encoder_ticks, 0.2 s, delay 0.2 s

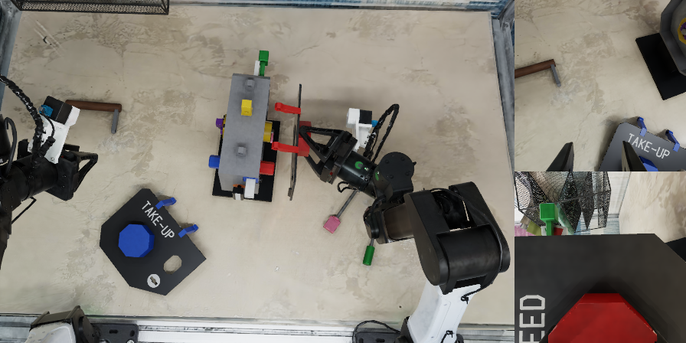R joints 12 115 32 81 -45 90, 378 -99 122, 53 84 -4, -4 -1 -100, 62. L joints 11 67 60 -50 27 25, 301 286 212, 56 -35 -75, -41 -90 12, 33. Camera 33 -11 1002, 30 0 -95, 3 -100 1
2182,3357,2413,2968,1533,3070,62,2175,2816,2733,1477,2357,2334,33

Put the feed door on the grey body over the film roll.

2196,3371,2427,2997,1550,3083,22,2175,2816,2733,1477,2357,2334,33
